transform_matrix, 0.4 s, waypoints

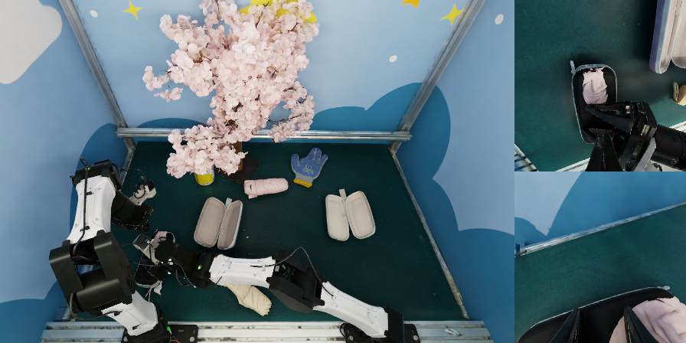R 222 377 53, 39 81 -43, 91 -42 1, 43. L 266 369 145, 2 -23 -97, -21 -95 22, 0. Camera -122 67 891, 63 -3 -78, -1 -100 3
right matrix: 0.171 0.907 0.385 0.222 0.399 -0.421 0.815 0.377 0.901 0.014 -0.434 0.053; gripper: 0.043
left matrix: 0.977 -0.213 0.024 0.266 -0.202 -0.951 -0.234 0.369 0.073 0.224 -0.972 0.145; gripper: 0.000

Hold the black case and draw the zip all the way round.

right matrix: 0.186 0.907 0.378 0.218 0.440 -0.421 0.794 0.366 0.879 0.018 -0.477 0.025; gripper: 0.044
left matrix: 0.999 -0.032 -0.010 0.285 -0.033 -0.984 -0.173 0.368 -0.004 0.174 -0.985 0.125
